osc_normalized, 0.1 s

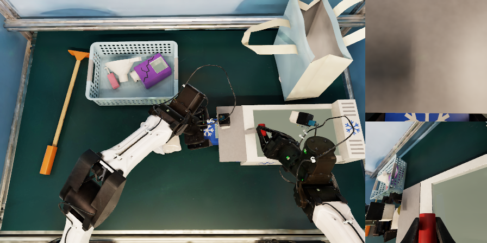R 345 -228 114, 77 43 -47, 1 -74 -67, 20. L 366 -75 26, 1 -57 -82, -100 -4 2, 81. Camera 150 -1 853, 29 1 -96, 0 -100 -1

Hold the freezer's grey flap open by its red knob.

[0.000, 0.000, 0.000, 0.000, 0.000, 0.000, 1.00, -0.001, 0.009, 0.010, 0.000, -0.008, -0.008, -1.00]
